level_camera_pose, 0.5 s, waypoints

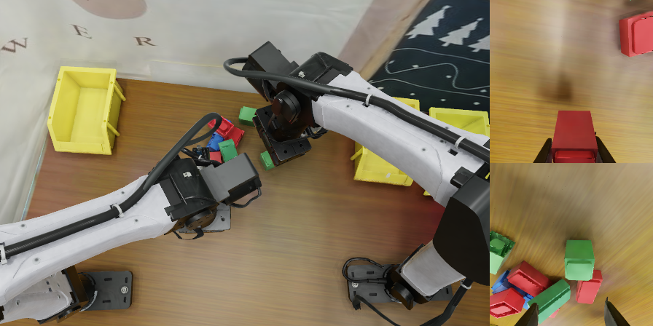R 59 639 214, -15 99 -4, 42 3 -91, 53. L -68 660 77, 1 100 -1, 100 -1 4, 32. Camera 728, 1 96 27, 100 -1 0
R515660303485599496542503409053 L483665269501600499600499504032

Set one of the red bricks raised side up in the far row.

R515664302488599495542500409053 L482667270500600499600500503000
